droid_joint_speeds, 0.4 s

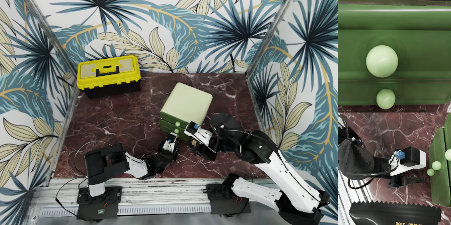R joints 46 54 76 -73 -12 -14, 133 -123 294, 25 59 -77, 90 -44 -4, 41. L joints -70 108 36 51 -40 -15, 240 -58 72, 83 -46 -32, -48 -88 3, 44. Camera -111 -10 962, 50 -2 -86, -3 -100 1

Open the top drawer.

[0.02, 0.01, 0.01, -0.01, 0.02, 0.01, 0.57, 0.00, -0.47, 0.20, -0.70, -0.01, -0.02, 0.51]
